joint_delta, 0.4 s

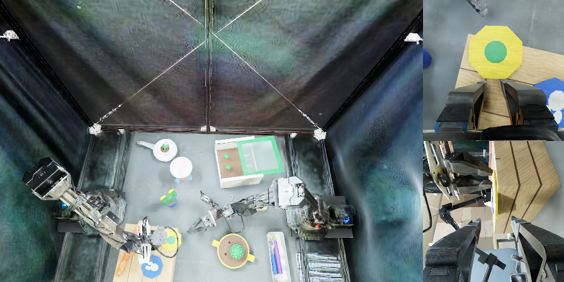R joints -3 31 33 -32 -65 103, -88 62 93, -45 89 -5, 2 -4 -100, 35. L joints -37 -15 45 29 43 -65, -126 186 98, 7 -45 -89, -99 -16 0, 18. Camera -210 -10 1220, 43 -1 -90, 2 -100 2

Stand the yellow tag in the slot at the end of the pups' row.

R504504489502507503501 L506509489498498504499
